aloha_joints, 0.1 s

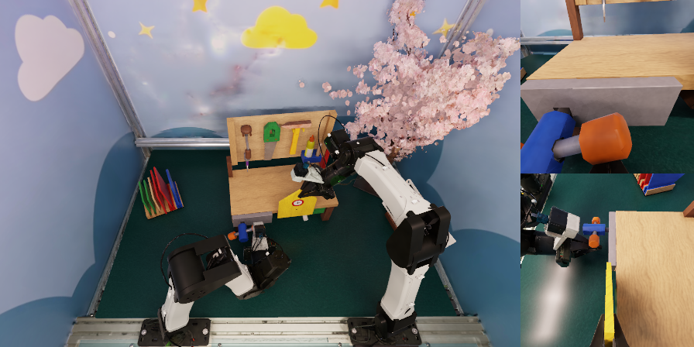R joints 19 110 108 -78 -43 -75, 336 -71 238, -8 68 -73, 99 12 0, 6. L joints -64 111 33 45 -70 -28, 288 72 80, 97 15 -18, 14 -99 -5, 0. Camera -124 68 897, 63 -1 -77, -1 -100 1
[-1.120, 1.941, 0.574, 0.790, -1.218, -0.494, 0.00, 0.333, 1.913, 1.882, -1.353, -0.748, -1.304, 0.06]

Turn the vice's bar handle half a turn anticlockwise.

[-1.123, 1.820, 0.583, 0.714, -1.204, -0.488, 0.00, 0.333, 1.913, 1.882, -1.353, -0.748, -1.304, 0.00]
